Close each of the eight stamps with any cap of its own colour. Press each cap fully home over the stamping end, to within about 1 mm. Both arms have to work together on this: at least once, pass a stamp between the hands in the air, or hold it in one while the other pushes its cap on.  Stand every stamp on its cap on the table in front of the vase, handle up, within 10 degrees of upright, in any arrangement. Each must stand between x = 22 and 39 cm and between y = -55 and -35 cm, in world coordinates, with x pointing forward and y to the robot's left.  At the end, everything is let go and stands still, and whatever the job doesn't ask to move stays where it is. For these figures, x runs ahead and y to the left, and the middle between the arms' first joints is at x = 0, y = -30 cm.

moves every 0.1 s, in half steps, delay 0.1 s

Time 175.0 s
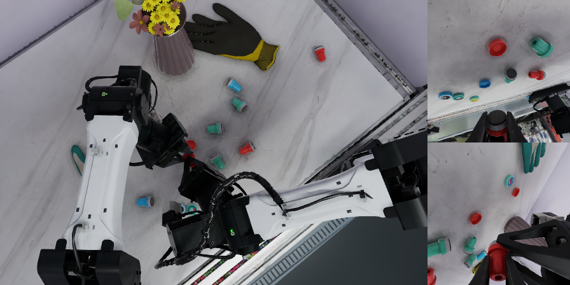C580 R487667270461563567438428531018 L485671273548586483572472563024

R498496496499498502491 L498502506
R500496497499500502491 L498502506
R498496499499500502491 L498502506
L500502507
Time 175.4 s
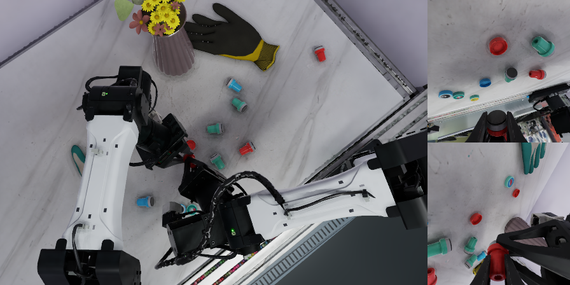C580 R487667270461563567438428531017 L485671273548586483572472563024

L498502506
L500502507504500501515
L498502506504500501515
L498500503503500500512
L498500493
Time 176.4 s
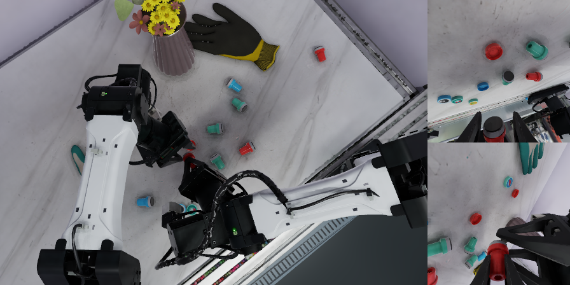C580 R488666270460564566439428533017 L484670275548587486572470562038

R566508512431552508490 L410436470516520499500
R551518531413570512490 L388458433516530499500
R535530544406580512490 L381464412519538502500
R508536539403584509490 L385478397524546501500
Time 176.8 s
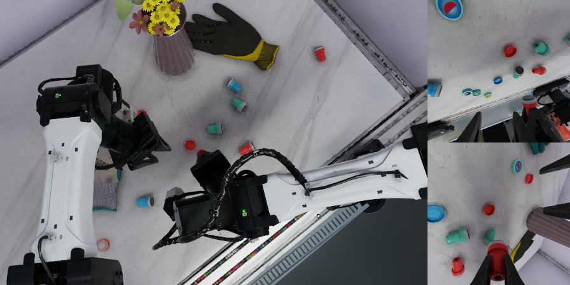C580 R494666272468577555451437560017 L472665273549586488574467558038

R489534527400584509490 L389490398530552503500
R454536518402582511490 L416500419529548502500
R432548511402580506490 L437502444529544505500
R449564491429554501490 L469498479525534504500
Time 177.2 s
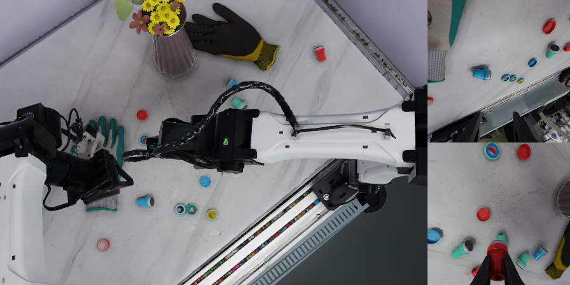C580 R490668285479595524498476597017 L452664255548587487582461541038

R475572476454530498490 L489494494518524503500
R501554468474512495490 L498488503512514504500
R503538472484504495490 L500488503509508504500
R503530482489504494490 L502486501508506503500
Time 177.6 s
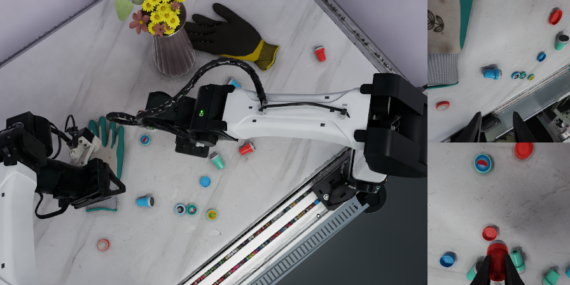C580 R486674286480598507516496599017 L449665253547587487586458530038

R505530486492502494490 L502486501508504503500
R507530488493502492490 L502488501505504504500
R507530488493500492490 L503490500
R508526489495500494490 L503496500
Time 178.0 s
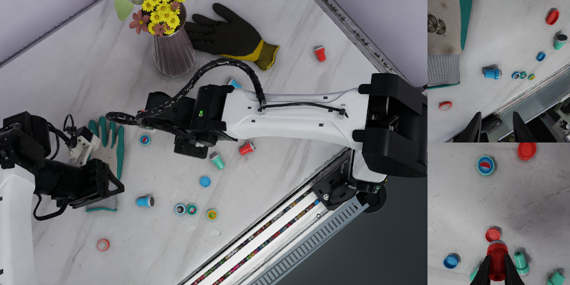C580 R485676285480598505517499598017 L449664253545589489587459527038

R507518490496500495490
R504506495
hold
hold
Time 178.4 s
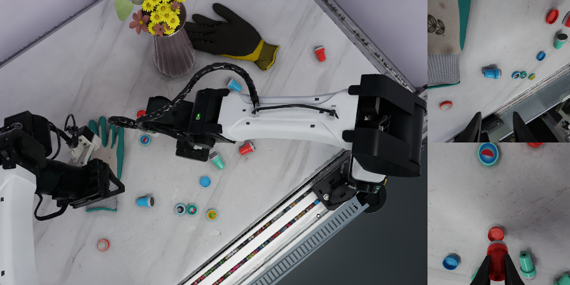C580 R486678283482598503517500598017 L449664253545589489588459526038

hold
R493510500500500497490
R488522496500500493490
R488530496500500493490
R486524499
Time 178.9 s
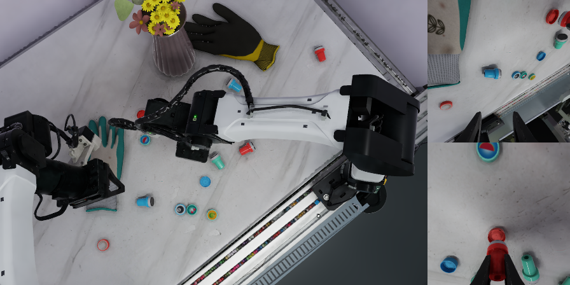C580 R486682283486599502517500598017 L449664253545589489588459526038

R488514503
R488514506504502505490
R488512506
R490512507
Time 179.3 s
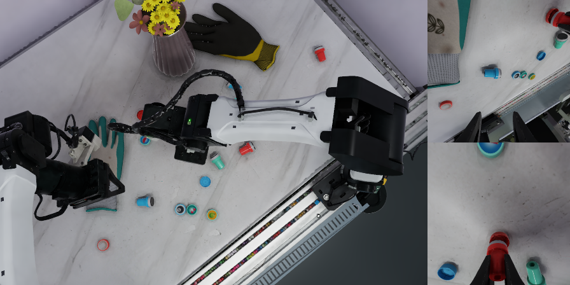C580 R486684282487599502517501598017 L449664253545589488588459526038

R492512507
R494512505
R505512504
R514514501
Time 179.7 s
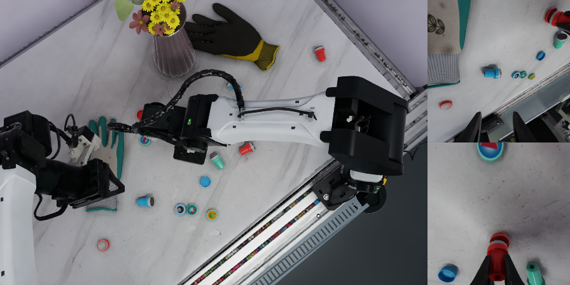C580 R485684282485599502518501598017 L449664253545589489588459526038

R527510498
R535504497
R535504497
R531504499500500493490
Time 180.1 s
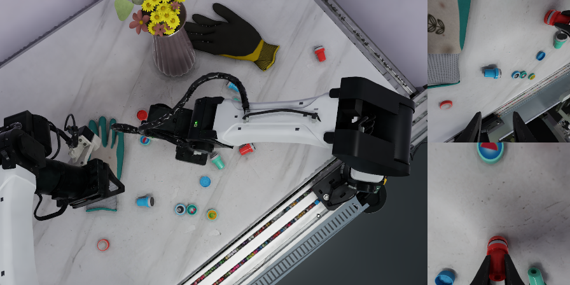C580 R485685282481598503518501598017 L449664253545589489588459526038

R530504497500500490490
R530504497500500490490
R530504497500500490490
R530504497500500490490
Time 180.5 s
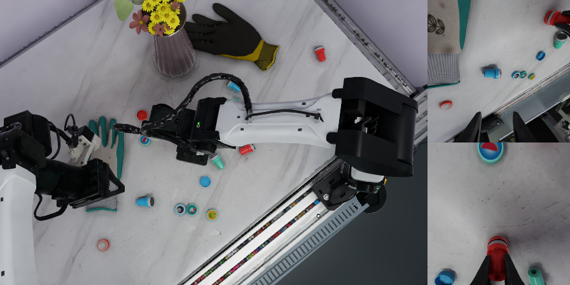C580 R485685282480598503518501598017 L449664253545589489588459526038

R530508497498500483490
R527512498497500478490
R521514499496500472490
R512518501495500466490
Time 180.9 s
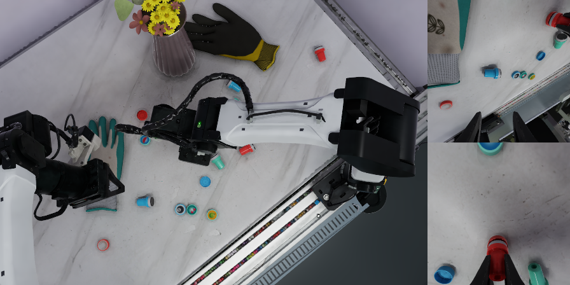C580 R487685282484599502518501598017 L449664253545589489588459526038

R506516502494500468490
R503516502496500469490
R504512501496500479490
R506512502498500486490
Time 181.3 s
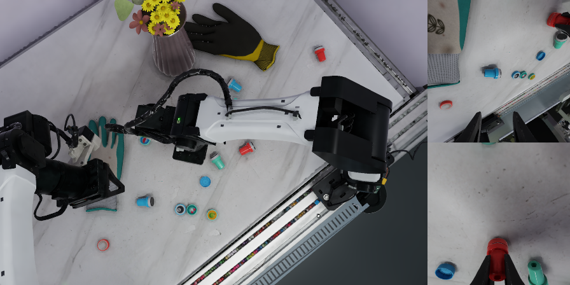C580 R487686282497600500518501598017 L449664253545589489588459526038

R506512502499500492490
R507512500499500492490
R507512500499500492490
R506512502499500492490
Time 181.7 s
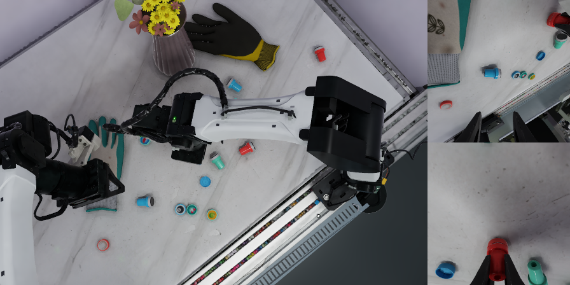C580 R487686282498600500518501598017 L449664253545589489588459526038

R506512502499500492490
R506510502499500494490
R507510500
R507510500
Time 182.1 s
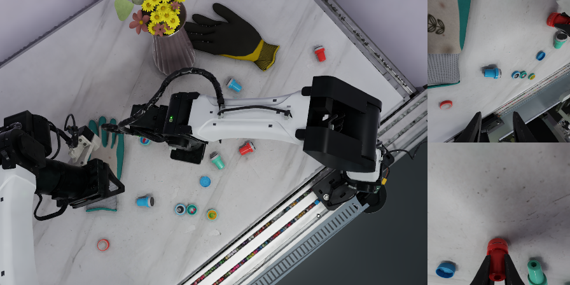C580 R487686282500600499518501598017 L449664253545589489588459526038

R506510499
R506510499
R506510499
R507482500
R507454500
R504456501
R490456503
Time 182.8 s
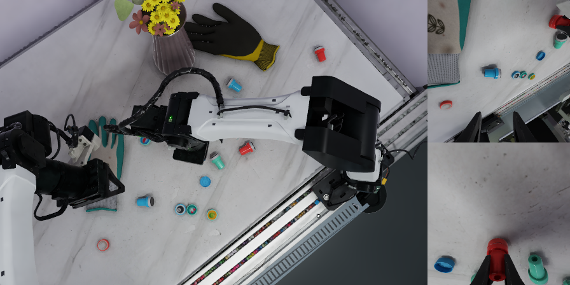C580 R489686282504600499518501598017 L449664253545589489588459526038

R475462506503498512490
R471466505504498515490
R467466507502498517490
R464466508504500518490
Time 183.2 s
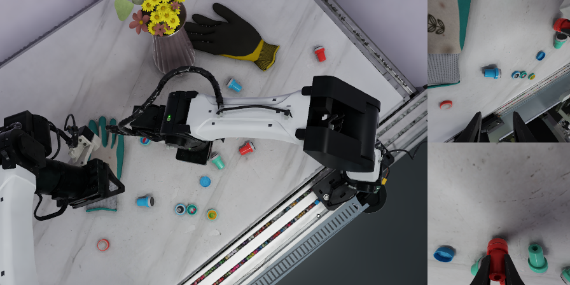C580 R492684281510600498518501598017 L449664253545589489588459526038

R468448509504496518490
R477434507502490514490
R474424538505466514490 L504504485508510499500
R469416567505442514490 L509506472516522499500
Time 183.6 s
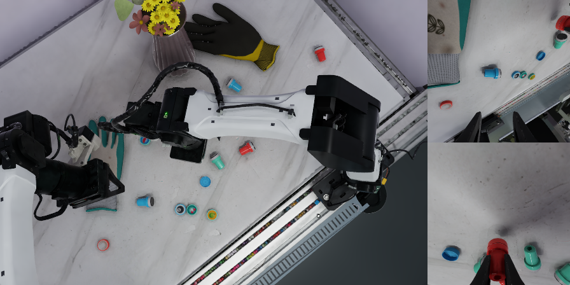C580 R488680282505600499515501599017 L449664253545589489588459526038

R466436597508424513490 L529516469534552498500
R468466611511412508490 L541516479553576500500
R479532587508416496490 L551520509566594502500
R487584558504422488490 L554528531573602503500
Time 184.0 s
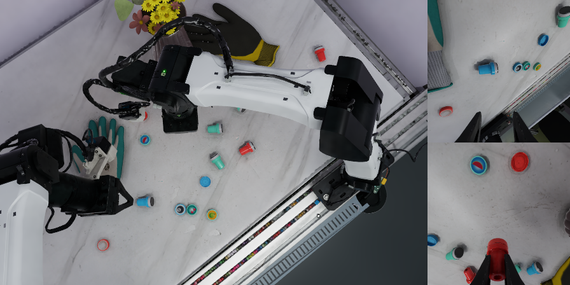C580 R481669297495600503485497599017 L455666247544589488590456501038

R494594528499446484490 L550534553572604504500
R492578511497464490490 L547536563571604506500
R492542504498480496490 L544532584570602508500
R490518503499490502490 L540534596566602510500
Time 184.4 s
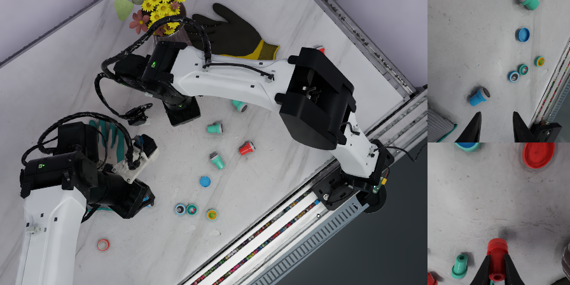C580 R481682302504600502461500592017 L464671253539592495576465445038

R492506501500494503490 L524530591551582509500
R492504501 L508524586541564509500
R492512501 L497514558528540506500
R492520501497498500490 L492506534519522504500
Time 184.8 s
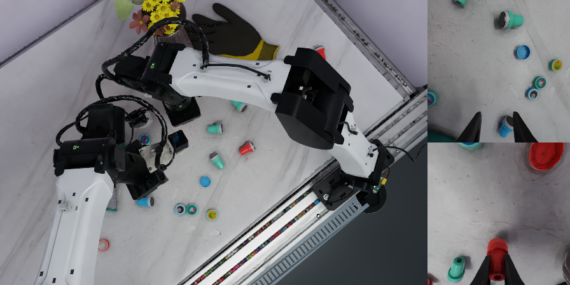C580 R481683303505600502459501591017 L470674264536593500550481415038

R494526501 L494506518510512503500
R497532498496498495490 L495506514507508500500
R495524496497498498514 L496506512506506502500
R494516498498498499514 L496506512506504502500
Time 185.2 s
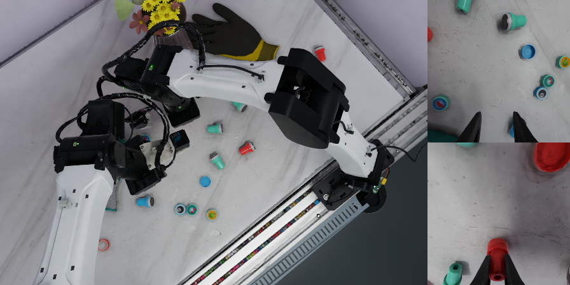C580 R481686303506600501458501591018 L469674267535593503542487410038

R496512499498500499512 L497506510
R496504499 L497506508
R496472499 L498504503
R497444500
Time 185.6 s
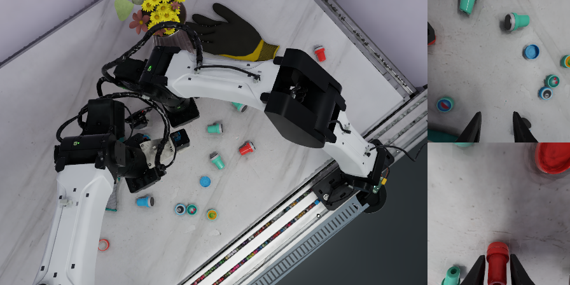C580 R481688303507600501458502591031 L469675268535594504541489410038

R525412497504510511500
R555390494508522519500
R593384510511538531500 L518496513503506500509
R597380538515550549500 L535492527506512499509
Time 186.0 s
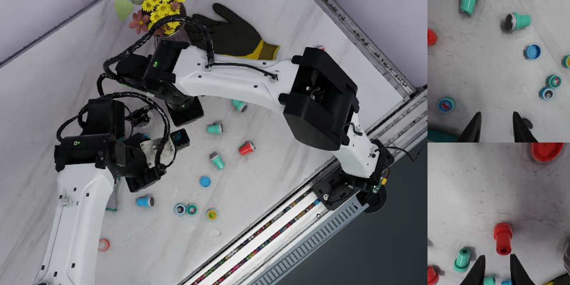C580 R485678301504600502461500592031 L469675268535594505541489409040

R596406578517564563500 L568486556511518498506
R589432598517570570500 L599480575516524499500
R573456608511570578500 L614484584516528499500
R558464612506568585500 L617490584513526500500
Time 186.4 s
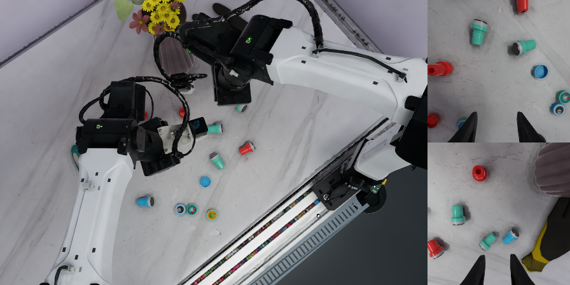C580 R507665312483598513494486599031 L479673279535593508531497405047

R534470624503564592500 L609514575512524501500
R517474633502560597500 L602536567509522502500
R478480609503542585500 L569552538503514502500
R451480581506528572500 L540558517498508503500
